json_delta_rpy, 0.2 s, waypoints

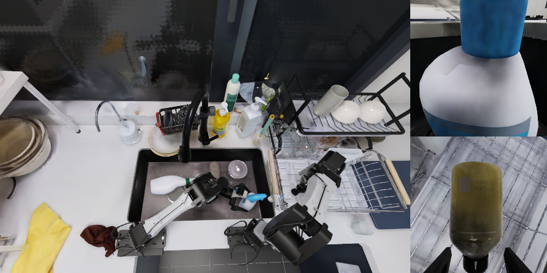R 197 -508 331, 12 -47 -87, -91 -41 9, 62. L 158 -273 96, -40 -91 -9, -92 40 0, 95. Camera -3 4 1079, 50 -5 -87, -3 -100 4

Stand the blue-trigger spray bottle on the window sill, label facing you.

{"right": {"position": {"x": 0.9, "y": 0.9, "z": -0.8}, "rotation": {"roll": 0.1, "pitch": 0.0, "yaw": 0.2}}, "left": {"position": {"x": -1.3, "y": 1.1, "z": -0.7}, "rotation": {"roll": -0.2, "pitch": 0.2, "yaw": 0.0}, "grip": 0.44}}
